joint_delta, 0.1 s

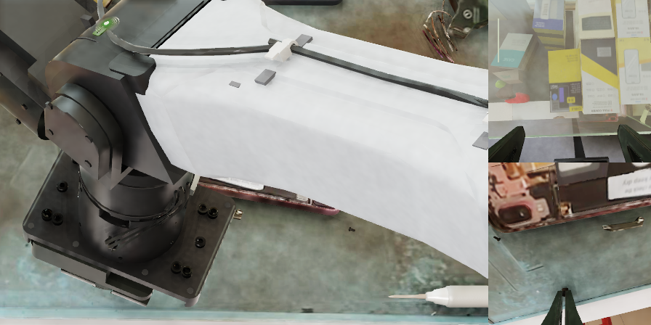R joints 46 118 84 -56 -1 71, 263 -37 16, -2 1 -100, -42 -91 0, 5. L joints 12 76 98 -84 7 11, 275 347 305, 47 -2 -88, -2 -100 1, 92. Camera 2 -4 700, 44 -15 -89, -7 -99 13

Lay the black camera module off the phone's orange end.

R496392506493505516495
